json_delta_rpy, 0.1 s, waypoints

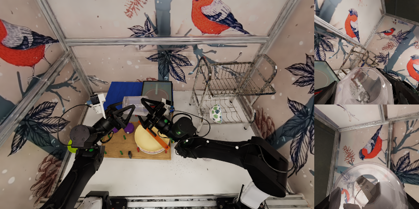R 310 126 356, 53 77 34, 7 37 -93, 79. L 303 172 377, 61 -74 29, -74 -40 54, 87. Camera -48 61 797, 64 0 -77, -1 -100 -1

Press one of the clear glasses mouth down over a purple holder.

{"right": {"position": {"x": 0.6, "y": -0.5, "z": -0.3}, "rotation": {"roll": -0.4, "pitch": -0.3, "yaw": 0.0}, "grip": 0.76}, "left": {"position": {"x": 0.2, "y": 0.1, "z": -2.0}, "rotation": {"roll": -0.5, "pitch": 0.2, "yaw": 0.0}, "grip": 0.67}}
